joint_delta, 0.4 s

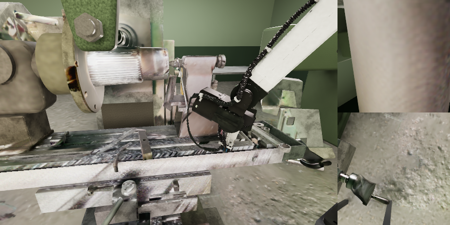R joints -12 77 98 -84 -6 -12, 274 -271 313, 46 0 -89, 2 -100 1, 94. L joints 30 98 44 -16 77 -103, 332 235 118, 56 -80 -21, 83 55 11, 37. Camera -35 693 320, 83 -44 -35, -47 -88 0

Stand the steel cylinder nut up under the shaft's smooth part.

L534436472563526644463
